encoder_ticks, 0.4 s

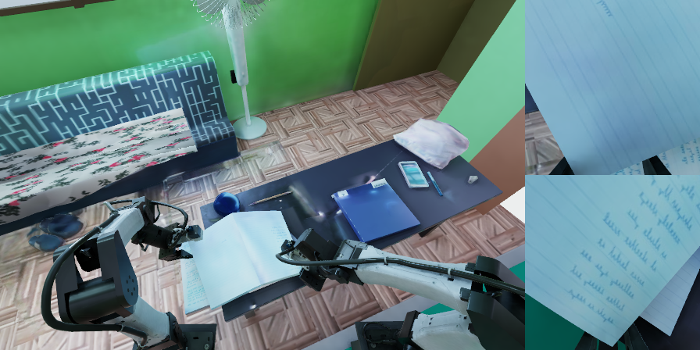R joints 53 86 47 -32 0 -3, 181 -62 36, 18 26 -95, 83 -55 0, 21. L joints 19 97 56 -57 31 106, 262 305 43, 5 -53 -85, -100 -10 0, 51. Camera -40 50 802, 62 2 -79, -1 -100 -3
2653,3032,2579,1683,2044,2015,21,2262,3156,2685,1399,2406,3251,51

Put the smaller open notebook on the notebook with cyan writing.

2659,3046,2549,1765,2022,2031,21,2254,3185,2635,1436,2475,3269,51
